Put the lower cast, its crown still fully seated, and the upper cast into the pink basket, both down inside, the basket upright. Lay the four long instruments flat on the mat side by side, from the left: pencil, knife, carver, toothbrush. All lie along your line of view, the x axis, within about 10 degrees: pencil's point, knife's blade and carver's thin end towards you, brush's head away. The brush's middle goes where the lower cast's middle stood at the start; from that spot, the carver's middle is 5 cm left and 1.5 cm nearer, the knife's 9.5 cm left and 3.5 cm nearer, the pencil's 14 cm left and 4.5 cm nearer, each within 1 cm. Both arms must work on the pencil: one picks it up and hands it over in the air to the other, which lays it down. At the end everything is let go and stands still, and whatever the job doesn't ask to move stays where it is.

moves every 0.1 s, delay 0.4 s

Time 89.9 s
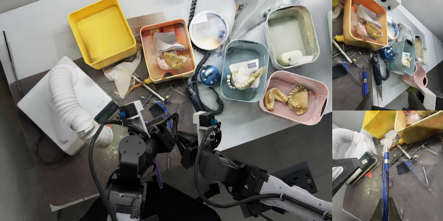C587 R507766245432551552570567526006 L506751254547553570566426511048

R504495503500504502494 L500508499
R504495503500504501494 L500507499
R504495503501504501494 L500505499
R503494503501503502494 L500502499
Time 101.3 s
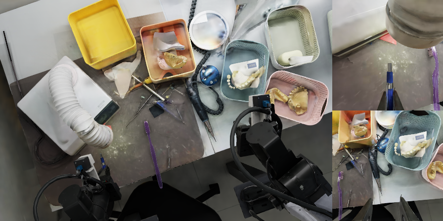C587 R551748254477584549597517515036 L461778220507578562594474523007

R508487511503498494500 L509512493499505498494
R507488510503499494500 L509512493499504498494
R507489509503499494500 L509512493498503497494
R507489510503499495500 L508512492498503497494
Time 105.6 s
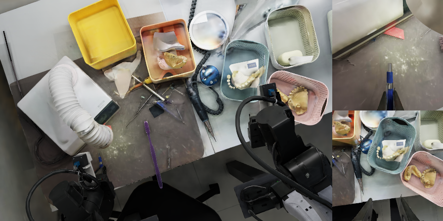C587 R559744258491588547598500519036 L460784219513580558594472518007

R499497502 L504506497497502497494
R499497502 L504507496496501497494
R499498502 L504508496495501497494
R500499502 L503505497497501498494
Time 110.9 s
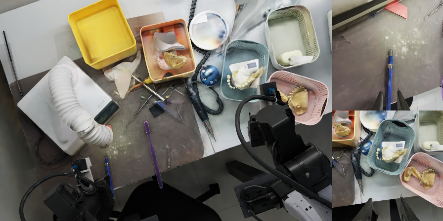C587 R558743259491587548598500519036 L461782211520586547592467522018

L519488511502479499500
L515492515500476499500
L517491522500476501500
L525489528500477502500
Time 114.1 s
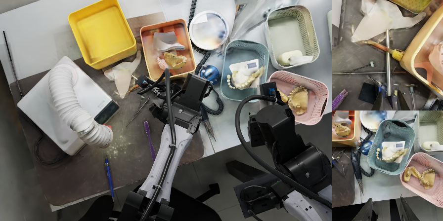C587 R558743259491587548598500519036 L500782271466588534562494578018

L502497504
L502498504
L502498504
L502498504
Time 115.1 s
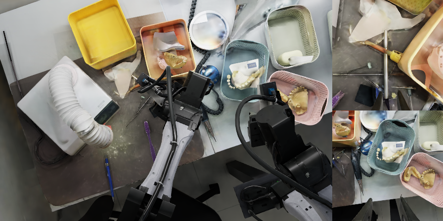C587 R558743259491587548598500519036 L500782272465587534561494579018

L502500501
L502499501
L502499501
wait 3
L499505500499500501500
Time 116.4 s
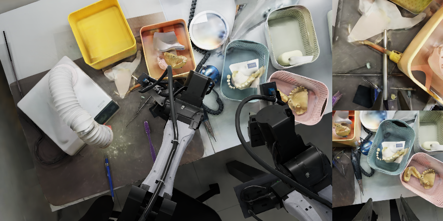C587 R558743259491587548598500519036 L500784272464587533560495580018

L496508498497501502500
L496508498497501501500
L496508498
L497505499
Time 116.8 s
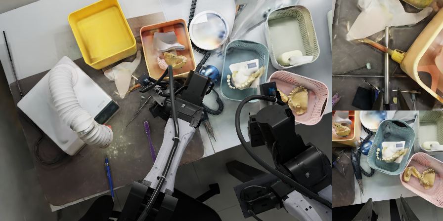C587 R558743259491587548598500519036 L500786272463588531560497580018

L497503499
L497503499
L498503499
L498503499
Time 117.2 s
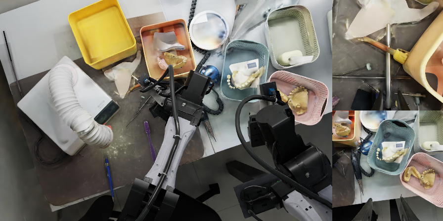C587 R558743259491587548598500519036 L500788272462588530560499580018

L498503499
L498502499
L497502499
L498502499
L498502499
L498503499
L498503499
L498502499
L498502499
L498502499
L498502499
L498503499
L498502499
L498502499
L498502499
L498502499
L498502499
L498502499
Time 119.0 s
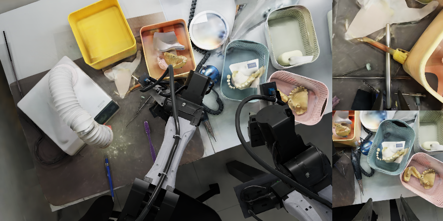C587 R558743259491587548598500519036 L500788272462588530561500579018

L498502499
L499502499
L500502498
L500502498
L500502498499500500482
L500502498499500500482
L500502498
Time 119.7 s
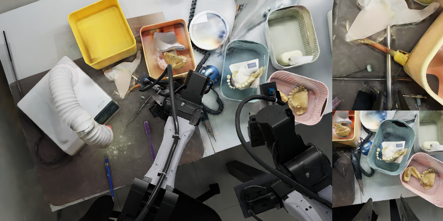C587 R558743259491587548598500519036 L499788272462588529561500579018

L501502499
L500502499
L501502499
L501502499
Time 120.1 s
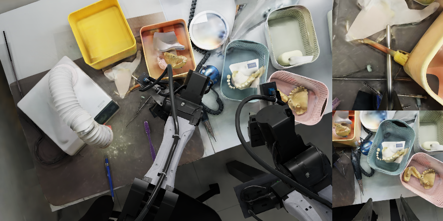C587 R558743259491587548598500519036 L499788272462588529561500579006

L501502499
L500502499
L500502499
L501502499
L501502499
L500502499
L500502499
L501502499
L500502499
L501502499
L500502499
L500502499
L501502499
L500502499
L500502499
L500502499
L500502499
L501502499
L501502499
L500502499
L500502499
L501502499
L500502499
L500492501501500500496
L500482504502500499496
L495484497501500499496
L491486493501500499496
L486486488
L483486482
L482485482
L482484482503501498496
L494472473505509499496
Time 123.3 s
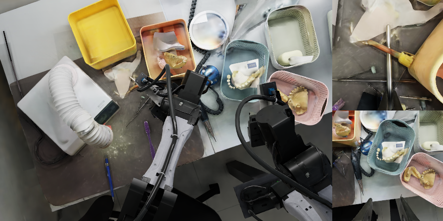C587 R558743259491587548598500519036 L497788270461588527561502579006

L506460463507516500496
L511456460508520500496
L513460463509522500496
L508472470506518501496
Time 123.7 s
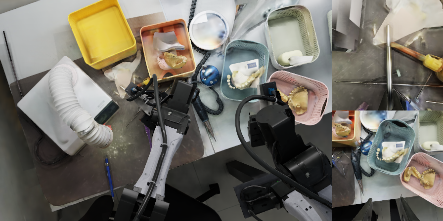C587 R558743259491587548598500519036 L489788261461588526562504579006

L501483468505518501496
L496489465505519501496
L495491467504517500496
L493493469505517500496
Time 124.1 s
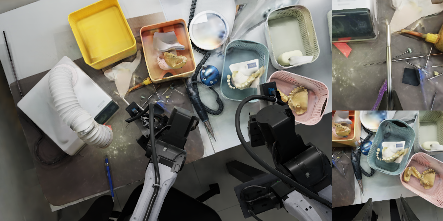C587 R558743259491587548598500519036 L491778249466587537574500567006

L490499468505517500496
L487502465504517501496
L486503467504518500496
L486504468505518500496
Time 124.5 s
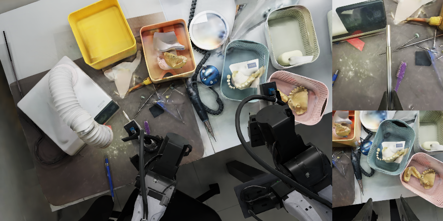C587 R558743259491587548598500519036 L488776238472585545584498555006

L488505470504517500496
L494503479503515500496
L495505483502512500496
L496509484501510500496
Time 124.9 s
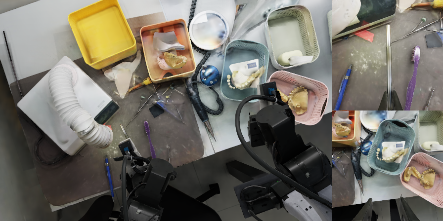C587 R558743259491587548598500519036 L483778226479583552591497541006

L496510484501509500496
L498508487501508500496
L499506490501507500496
L500505491501506499496
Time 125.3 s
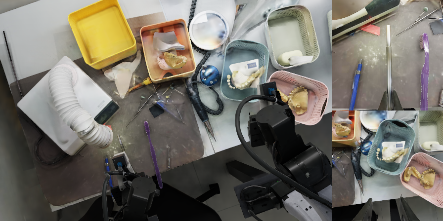C587 R558743259491587548598500519036 L478779219485581557595496531006

L499506492501505499496
L500506492501505499496
L500505492501505499496
L501504493501505499496
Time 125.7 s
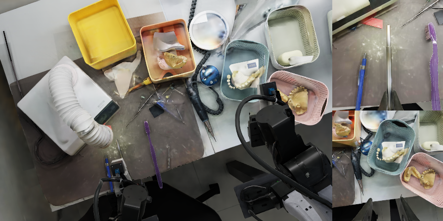C587 R558743259491587548598500519036 L476782215487580558597497526006

L502503496501504499496
L504502498501504498496
L504501498501503498496
L504501499
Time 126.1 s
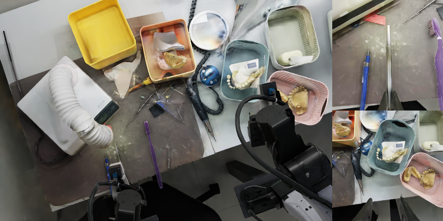C587 R558743259491587548598500519036 L474783213488580559597497524006

L503501499
L503501499
L503501499
L503501499
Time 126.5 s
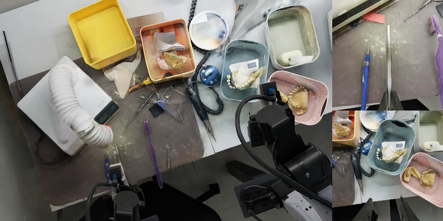C587 R558743259491587548598500519036 L474783212489580559598497522006

L503501499
L503501499
L503501499
L503501499
L503500499
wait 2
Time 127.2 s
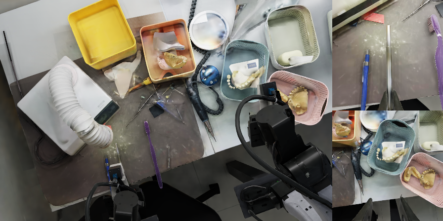C587 R558743259491587548598500519036 L474783212490580559598497521006

hold
hold
hold
hold
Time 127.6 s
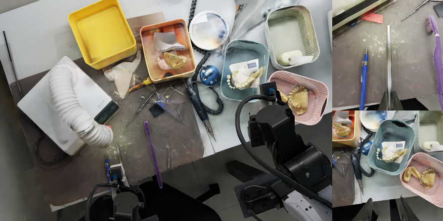C587 R558743259491587548598500519036 L475783212491579560598496520006

L501506497496500500496
L501511495493499500496
L501511495493500500496
L501510495493499500496
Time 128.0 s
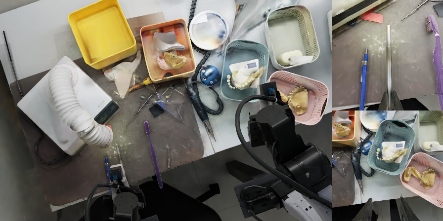C587 R558743259491587548598500519036 L475783212491579560598496520006

L501508496494499500496
L501508496494499501496
L499507496495499501496
L498507496495498501496
L496507496495498501496
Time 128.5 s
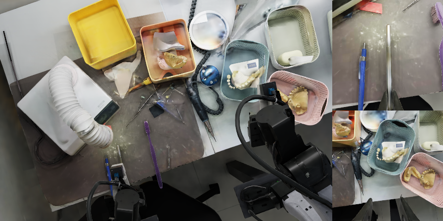C587 R558743259491587548598500519036 L475786210491583554598498520006

L496506497496498501496
L498503498
L498502499
L498501500
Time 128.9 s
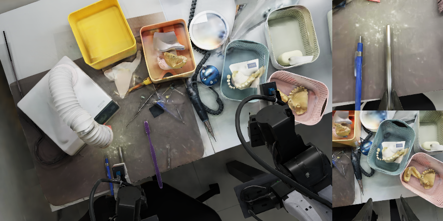C587 R558743259491587548598500519036 L475789208491587549598499520006

L498501500
L498501500
L498501500
L498501500
L498501500
L498501499
L498501499
L498501499
L498501499
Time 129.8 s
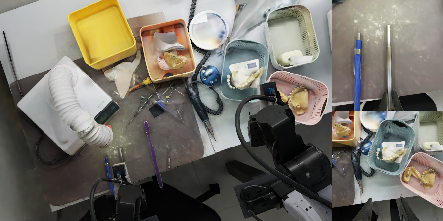C587 R558743259491587548598500519036 L475790208491587548598500520006

L498501499
L498501499
L498501499
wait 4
L500500499499500501514
L500500499499500501511
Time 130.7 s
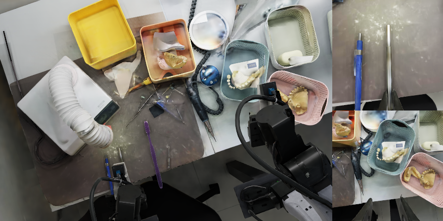C587 R558743259491587548598500519036 L475790208490587548598500520006

L500499500500500500507
L502499501
L502499501
L502499501
L502499501
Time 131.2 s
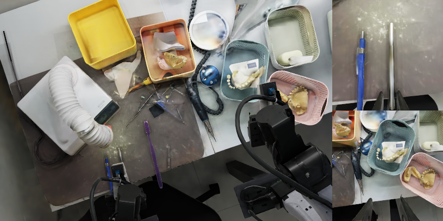C587 R558743259491587548598500519036 L474790208489588546598501522016

L502499501
L502499501
L502499501
L502499501
L502499501
L502499501
L502499501
L501486503502500500500
L500474505503499500500
L499464508505499500500
L500457514508499500500
L508460527506506500500
L517466538502513500500
L517475534501514500500
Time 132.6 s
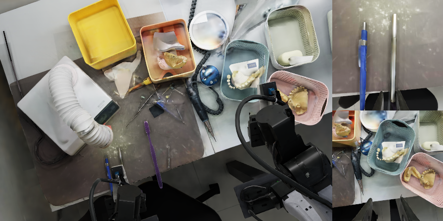C587 R558743259491587548598500519036 L474789205488591541597503522016

L522479537501517500500
L525479542502520499500
L525478542504519498500
L526480541502520498500
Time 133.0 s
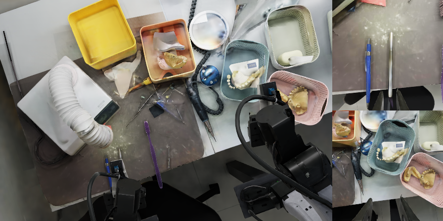C587 R558743259491587548598500519036 L474781210488592538598504520016

L528478544502522498500
L527479542503520498500
L528480542502521498500
L530480544501523498500
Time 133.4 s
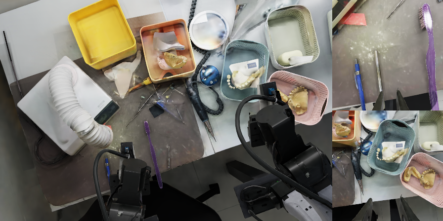C587 R558743259491587548598500519036 L478780218492594533600507507016

L526481537501520497500
L522483536501521498500
L520484539500522498500
L517486546500525499500
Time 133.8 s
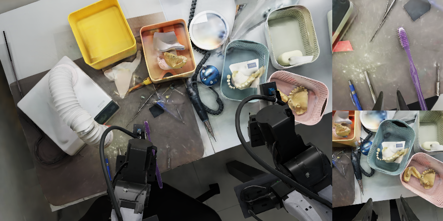C587 R558743259491587548598500519036 L483778229496596529599507491016

L515488546499527499500
L504493542499527499500
L497496538500526499500
L496496528502522499500
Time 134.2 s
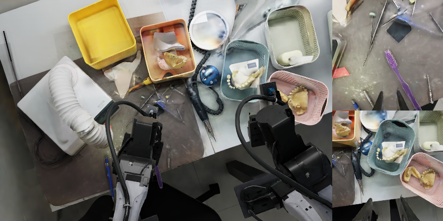C587 R558743259491587548598500519036 L487777241501597522595506471016

L497497522503518499500
L498497518504514498500
L498498517504511498500
L499497517505509498500
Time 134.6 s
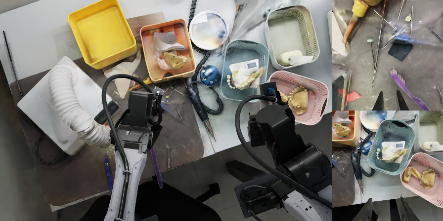C587 R558743259491587548598500519036 L484779250503599515588505452016

L501495518506508497500
L502494518506507497500
L502494518506507497500
L502494518506507497500
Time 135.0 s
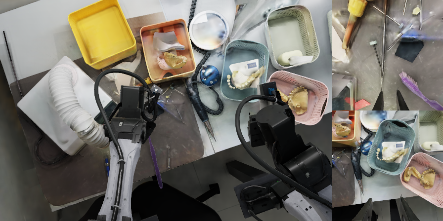C587 R558743259491587548598500519036 L481782251503599512584504445016

L502494518506506497500
L503492518506506497500
L506490517506505497500
L507488517507504497500
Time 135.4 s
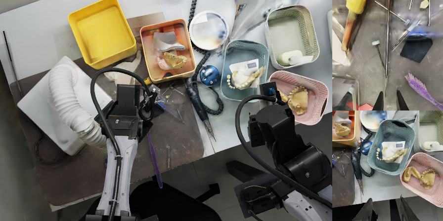C587 R558743259491587548598500519036 L478784252503599511581504442016

L507487517507504497500
L507487517507504497500
L507487516507504497500
L507487516507503497500
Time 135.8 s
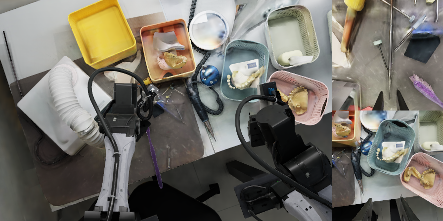C587 R558743259491587548598500519036 L477786253503599510581504441016

L507487516507503497500
L507487516507503497500
L507488516507503497500
L507487516507503497500
L507488516506503497500
L507488515506503497500
L507488515506503497500
L507488515506503497500
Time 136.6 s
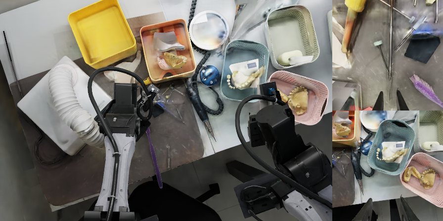C587 R558743259491587548598500519036 L477786253503599511580504440016

L507488515506503497500
L507488515506503497500
L507488515506503497500
L507488515506503497500
L507490512505503497500
L505494507504502498500
L504496504502502499500
L503497502
L503497502
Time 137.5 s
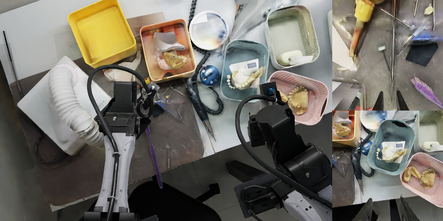C587 R558743259491587548598500519036 L478784256504599514580505440016

L503497502
L503497502
L502500501
L502503500499501499500
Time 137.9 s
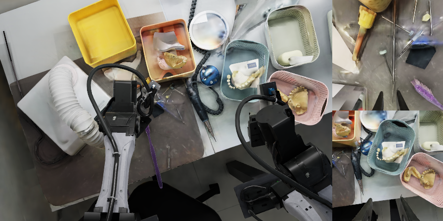C587 R558743259491587548598500519036 L478783256505599515579505439016

L502506499
L501508498498500500500
L501509498497500500500
L500509498
L501510498497501500500
L502509498
L502508499498501499500
L502508498
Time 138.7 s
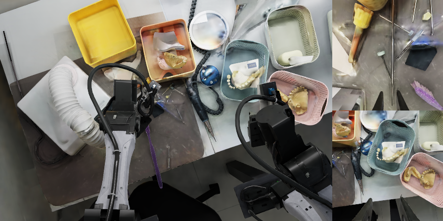C587 R558743259491587548598500519036 L478785256506599513579504439016

L501509497497501499500
L501509497
L501510496497500500500
L500509496497500500500
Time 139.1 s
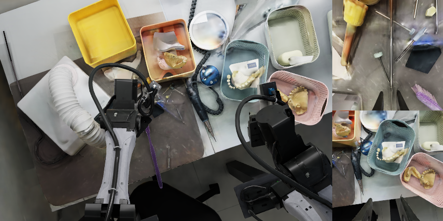C587 R558743259491587548598500519036 L479788256506599511579502438016

L500500500500500500500
hold
hold
hold
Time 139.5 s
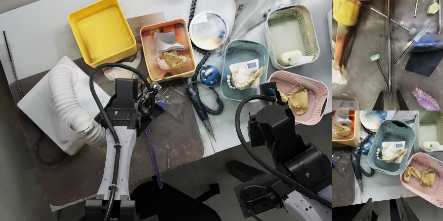C587 R558743259491587548598500519036 L479789255506599509578501438016

L500501500500500500484
L500501500500500500484
hold
hold
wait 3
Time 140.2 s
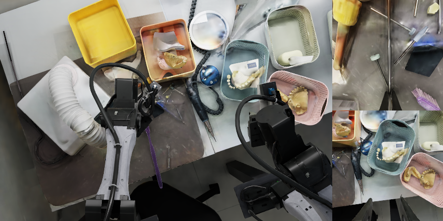C587 R558743259491587548598500519036 L479789256506599509578501438003

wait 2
L502485501501500500498
L505469503503500500498
L511453497504498500498
L516442490505495500498
L522453480506490499498
L524470475506486499498
L521490465502483499498
L515502460500479499498
L508502461501475499498
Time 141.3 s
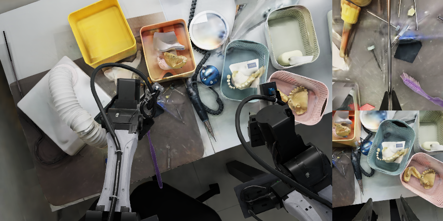C587 R558743259491587548598500519036 L483777253507599510579500439003

L501499463502473499498
L496499466503472499498
L493502468503472499498
L491504468503472500498
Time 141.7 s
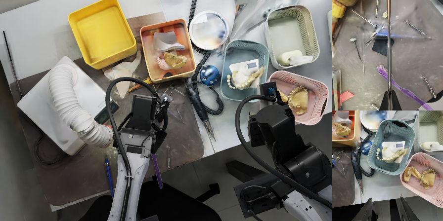C587 R558743259491587548598500519036 L490776243508599512586499450003

L489504468503472500498
L488505469503472500498
L487505470503472500498
L488505472502474501498
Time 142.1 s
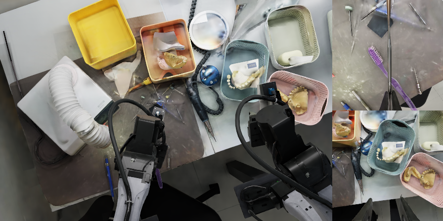C587 R558743259491587548598500519036 L491777234508598516596497472003

L489504479502480501498
L489506483502485502498
L489509484502488502498
L489509485501490502498
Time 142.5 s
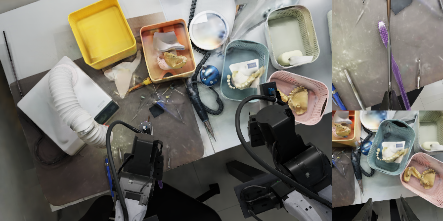C587 R558743259491587548598500519036 L489779224505598521600495500003

L490508486501492503498
L491507488501493503498
L490507488501493503498
L490507489501493503498
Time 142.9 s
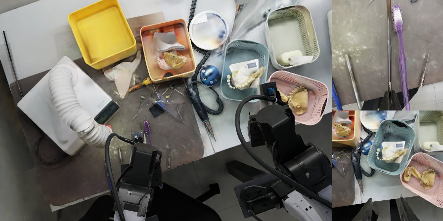C587 R558743259491587548598500519036 L488780221504597522599494510003

L490507489501494503498
L491505491501495503498
L492503492501496503498
L492502494501496503498
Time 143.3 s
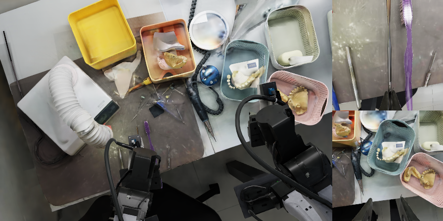C587 R558743259491587548598500519036 L488782218503597522599493515003

L492502494501497503498
L493503494501497503498
L493503494501497503498
L492502494501497503498
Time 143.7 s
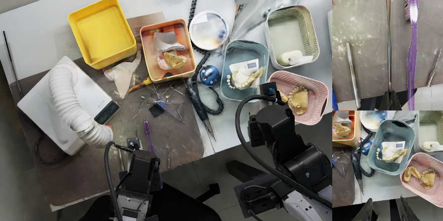C587 R558743259491587548598500519036 L487783217503597522598493517003

L493502494501497503498
L493502495501497503498
L492502494501497503498
L492502494501497503498
L493503494501497503498
L493503494501497503498
L493503494500497503498
L492502494500497503498
L493502495501497503498
